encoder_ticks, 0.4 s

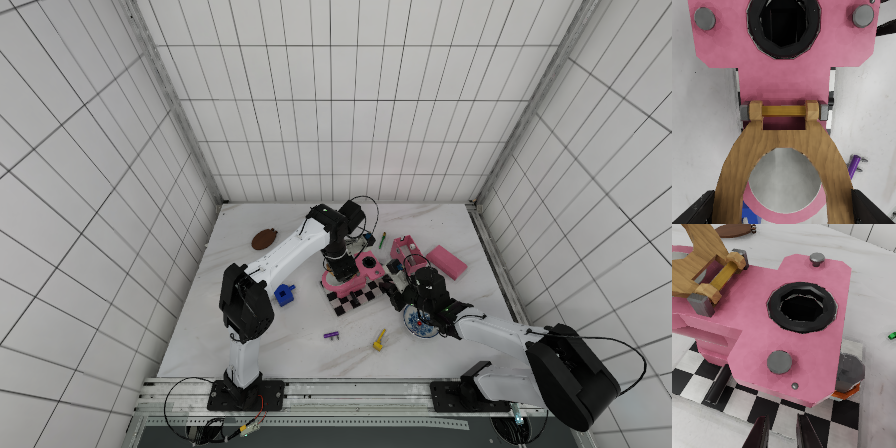R joints 30 74 25 18 -12 -6, 289 -91 106, 61 61 -50, 70 -71 -2, 19. L joints -39 111 108 -79 3 23, 305 47 175, 8 -13 -99, -89 -46 -1, 79. Camera -119 57 882, 64 1 -76, 0 -100 0
2393,2888,2332,2253,1906,1975,19,1603,3308,3280,1152,2078,2312,79

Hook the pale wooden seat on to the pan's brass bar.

2393,2888,2332,2253,1906,1975,20,1631,3201,3092,1330,2130,2331,38
